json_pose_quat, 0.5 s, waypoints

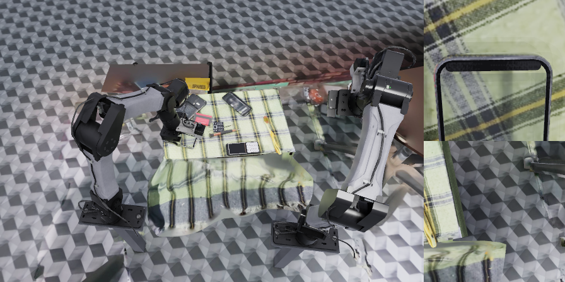R 277 -358 323, 51 -1 -86, 0 -100 2, 92. L 297 133 46, 0 -21 -98, -99 16 -4, 52. Camera -285 -48 1015, 51 6 -86, 11 -99 0
{"right": {"position": [0.277, -0.358, 0.323], "rotation": [0.008, 0.964, 0.003, 0.266], "gripper": 0.092}, "left": {"position": [0.297, 0.133, 0.046], "rotation": [0.068, 0.642, -0.760, 0.082], "gripper": 0.052}}

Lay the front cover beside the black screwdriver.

{"left": {"position": [0.303, 0.101, 0.040], "rotation": [0.111, 0.454, -0.883, 0.048], "gripper": 0.049}}
